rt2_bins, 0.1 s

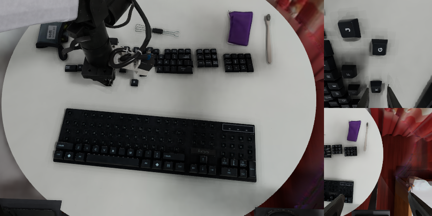R 280 -354 295, 45 2 -89, -1 -100 -3, 92. L 337 138 25, -1 1 -100, -100 1 1, 24. Camera 26 -13 535, 42 3 -91, 3 -100 -2

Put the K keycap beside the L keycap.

0 128 128 128 128 128 128 0 128 128 127 128 128 128 190
